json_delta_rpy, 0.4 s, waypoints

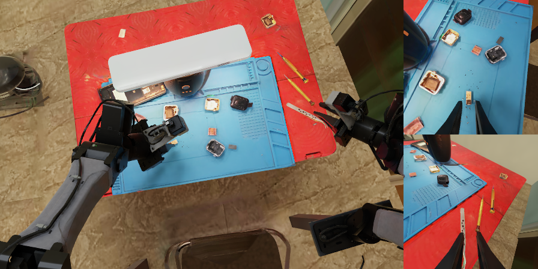R 291 -312 46, 71 48 -52, 62 -77 14, 22. L 315 73 38, 10 -61 -79, -99 -17 1, 22. Camera 140 37 817, 22 -6 -97, -27 -96 0

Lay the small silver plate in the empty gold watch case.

{"right": {"position": {"x": -0.1, "y": -0.2, "z": -0.1}}, "left": {"position": {"x": -3.8, "y": -7.6, "z": -27.3}, "rotation": {"roll": 0.7, "pitch": 1.0, "yaw": 2.7}, "grip": 0.26}}
